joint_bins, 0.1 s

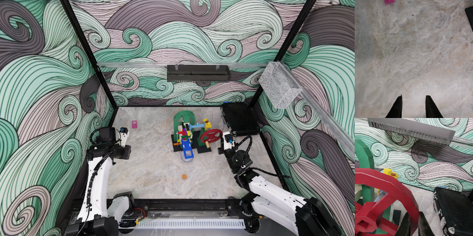R joints 30 56 15 40 20 -12, 310 -188 223, 98 18 1, 17 -96 22, 11. L joints 11 58 59 -64 9 17, 233 324 189, 46 -7 -88, -14 -99 0, 30. Camera -126 57 887, 64 0 -76, 0 -100 0

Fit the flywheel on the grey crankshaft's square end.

127 132 128 131 127 130 0 128 128 128 128 128 128 84
